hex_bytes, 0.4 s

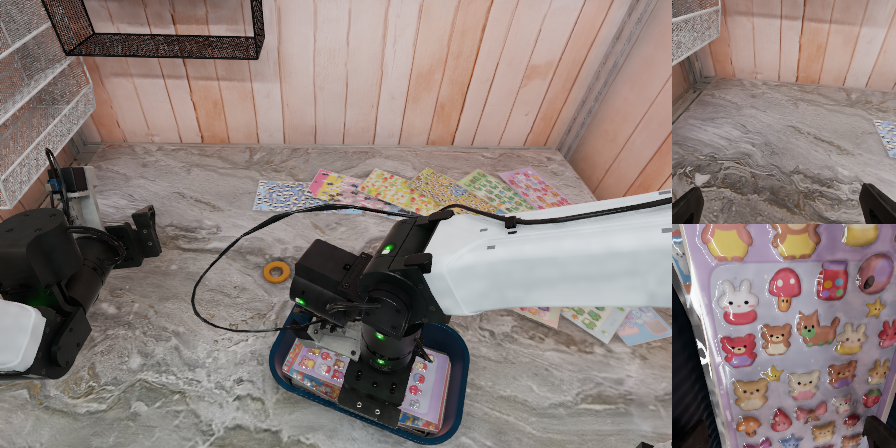R 74 489 224, 5 99 13, 35 -14 93, 89. L -309 408 422, -11 19 98, 99 -6 12, 91. Camera 534, 2 70 71, 100 -4 0

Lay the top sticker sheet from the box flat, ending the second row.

7F57F97FF7288018103B4800800800800800800000
